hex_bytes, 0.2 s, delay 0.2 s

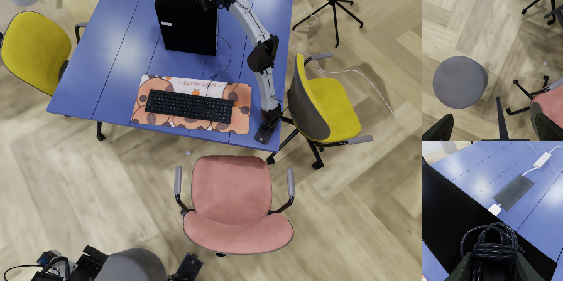R -27 757 952, -40 61 68, 85 -2 52, 46. L -380 778 -111, -40 89 24, 53 1 85, 92. Camera 1074, 0 94 34, 100 0 0

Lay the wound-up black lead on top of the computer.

7D180382D80480E7FBFBE800800800800800800000
